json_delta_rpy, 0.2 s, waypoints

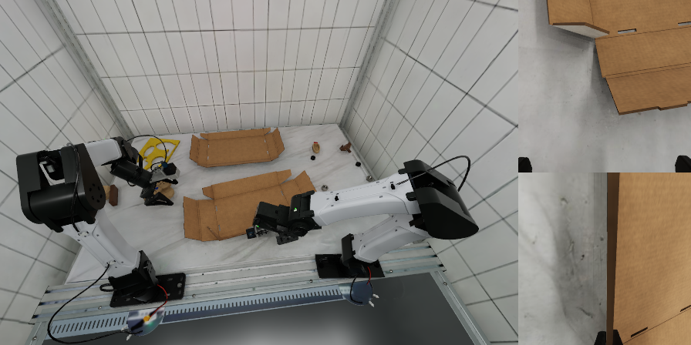R 143 -102 44, 46 5 -88, 87 14 47, 2. L 291 264 87, -2 -62 -78, -100 0 2, 91. Camera -164 -1 675, 66 -7 -75, -11 -99 0

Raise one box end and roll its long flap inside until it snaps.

{"right": {"grip": 0.00}, "left": {"position": {"x": 0.4, "y": -3.0, "z": -36.7}, "rotation": {"roll": -4.7, "pitch": -1.0, "yaw": -1.5}}}
